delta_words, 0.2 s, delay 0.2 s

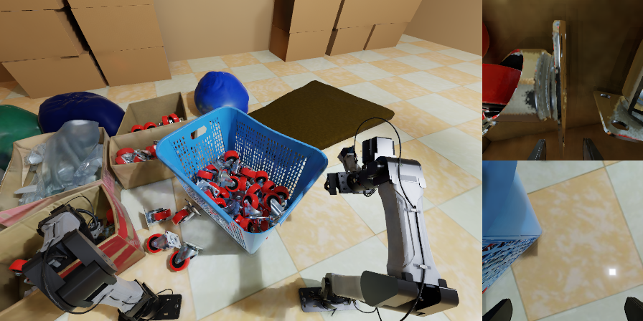R 347 535 384, -4 89 46, 100 2 5, 92. L -531 752 210, -15 97 -19, 96 19 19, 32. Camera 833, 1 73 68, 100 -1 0

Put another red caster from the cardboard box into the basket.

R right 0 tipaway 0 open 1 L left 3 down 14 near 5 tipaway 0 close 1
